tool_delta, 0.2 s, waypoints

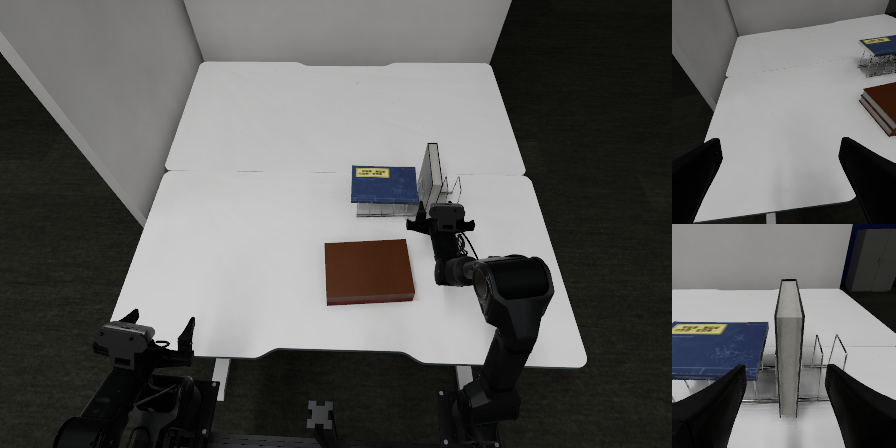R 243 810 582, 2 24 97, 100 1 -2, 68. L -336 691 240, 5 43 90, 98 13 -12, 100. Camera 964, -2 84 55, 100 2 0

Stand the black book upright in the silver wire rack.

R500505507498504500499
